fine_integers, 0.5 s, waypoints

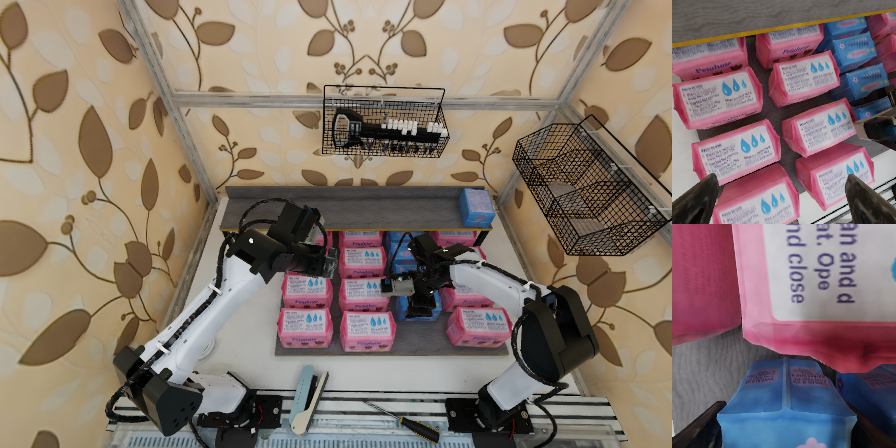R 263 -130 74, -1 29 -96, 100 1 -1, 77. L 280 120 262, 46 -34 -82, -31 -93 21, 92. Camera -123 69 882, 64 1 -77, 1 -100 0
26299,-13006,7391,-20483,-20738,-2934,7739,28004,12024,26198,27258,-3571,7540,9207

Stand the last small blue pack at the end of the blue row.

27029,-13813,13574,-21047,-20091,-3983,7818,28004,12024,26198,27257,-3568,7541,9234
